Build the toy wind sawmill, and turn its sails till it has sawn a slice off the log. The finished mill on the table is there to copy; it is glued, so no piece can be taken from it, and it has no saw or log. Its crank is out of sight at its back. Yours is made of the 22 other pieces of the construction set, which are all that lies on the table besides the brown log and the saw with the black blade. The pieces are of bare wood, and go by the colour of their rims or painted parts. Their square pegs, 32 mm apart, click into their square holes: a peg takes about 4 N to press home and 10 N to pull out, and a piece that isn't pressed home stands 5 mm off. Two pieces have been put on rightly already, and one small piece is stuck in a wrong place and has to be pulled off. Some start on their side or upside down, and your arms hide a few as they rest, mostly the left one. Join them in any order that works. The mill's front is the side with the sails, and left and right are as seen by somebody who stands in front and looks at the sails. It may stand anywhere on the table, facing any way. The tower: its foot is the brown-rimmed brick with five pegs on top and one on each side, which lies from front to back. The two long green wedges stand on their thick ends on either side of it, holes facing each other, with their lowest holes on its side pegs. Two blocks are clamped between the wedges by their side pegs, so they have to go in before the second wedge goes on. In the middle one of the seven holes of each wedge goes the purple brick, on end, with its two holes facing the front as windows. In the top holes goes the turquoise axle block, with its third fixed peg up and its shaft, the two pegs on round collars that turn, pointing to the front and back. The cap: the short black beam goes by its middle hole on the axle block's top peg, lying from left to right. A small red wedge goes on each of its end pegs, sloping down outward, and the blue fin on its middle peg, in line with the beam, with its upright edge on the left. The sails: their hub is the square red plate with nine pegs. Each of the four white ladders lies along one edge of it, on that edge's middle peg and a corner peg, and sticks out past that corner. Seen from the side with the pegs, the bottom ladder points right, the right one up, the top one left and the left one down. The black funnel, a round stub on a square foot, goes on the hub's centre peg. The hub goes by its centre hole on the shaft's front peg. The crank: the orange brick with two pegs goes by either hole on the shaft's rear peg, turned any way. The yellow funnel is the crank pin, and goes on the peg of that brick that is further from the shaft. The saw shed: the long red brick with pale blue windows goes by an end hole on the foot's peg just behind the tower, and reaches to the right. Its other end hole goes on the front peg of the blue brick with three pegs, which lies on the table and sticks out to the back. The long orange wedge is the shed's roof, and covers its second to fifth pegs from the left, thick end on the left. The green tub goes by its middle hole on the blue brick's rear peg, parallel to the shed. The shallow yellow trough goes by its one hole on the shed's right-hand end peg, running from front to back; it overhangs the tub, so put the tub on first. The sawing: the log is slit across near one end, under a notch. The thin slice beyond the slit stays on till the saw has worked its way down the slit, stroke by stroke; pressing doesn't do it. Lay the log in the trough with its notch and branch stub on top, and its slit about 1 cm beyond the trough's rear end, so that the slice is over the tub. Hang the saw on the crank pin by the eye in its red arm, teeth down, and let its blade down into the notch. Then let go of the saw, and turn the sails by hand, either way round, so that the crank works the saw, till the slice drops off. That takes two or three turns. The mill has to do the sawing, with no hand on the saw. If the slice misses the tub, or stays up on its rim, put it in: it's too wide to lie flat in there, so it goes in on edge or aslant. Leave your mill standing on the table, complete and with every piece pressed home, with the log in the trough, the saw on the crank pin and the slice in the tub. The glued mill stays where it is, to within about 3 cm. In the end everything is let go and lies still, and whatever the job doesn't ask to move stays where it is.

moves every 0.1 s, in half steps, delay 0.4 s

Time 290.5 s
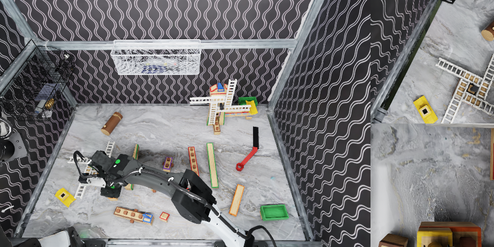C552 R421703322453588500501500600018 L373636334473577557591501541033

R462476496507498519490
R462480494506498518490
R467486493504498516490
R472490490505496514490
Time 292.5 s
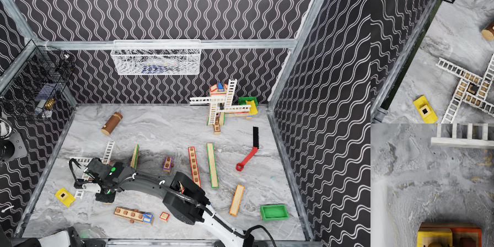C552 R413711321449586501499498600018 L373636334473577557591501541033

R500502494
R500502492
R500502494
R500502494
R500502494
R500502494
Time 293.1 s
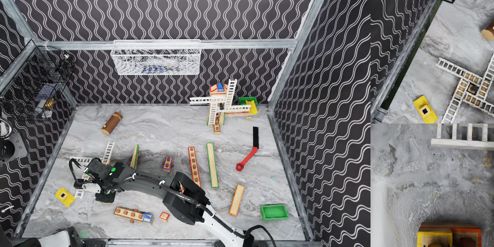C552 R413711321448586501499498600018 L373636334473577557591501541033

R501502496
hold
R501502496
R501500496500500500516
R501502496500500500516
R501500496500500500514
R491484502
R488474505502500507500
R488474505502500507500
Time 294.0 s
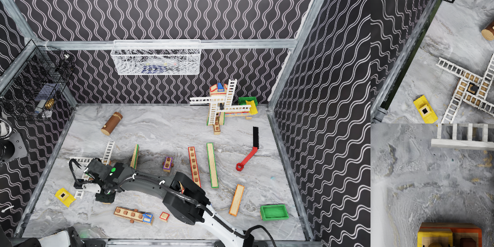C552 R413712321449586501499498600026 L373636334473578557591501541033

R493470504
R497468503
R505462503
R512452503
R520440503
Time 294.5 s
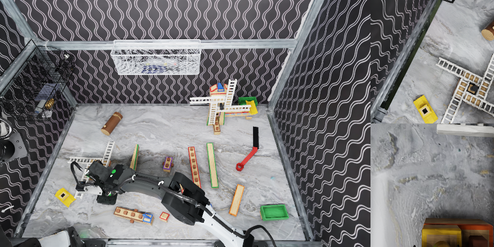C552 R414714320450587500499499600033 L373636334473578557591501541033

R526426503
R530418504
R532420502
R527442501
R522464502
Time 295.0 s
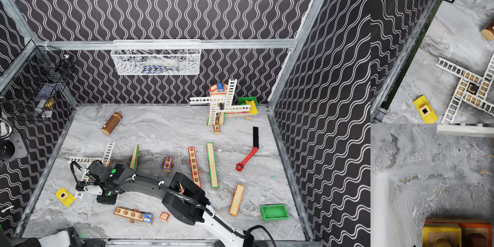C552 R415712320451587500499499600033 L373636334473578557591501541033

R520478503
R518480503
R515480504
R514480504
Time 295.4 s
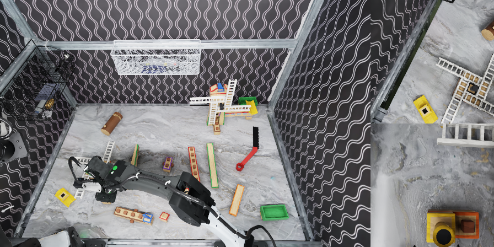C552 R416704319448586501499498600033 L373636334473578557591501541033

R511478505
R505478503
R502484501
R501494498
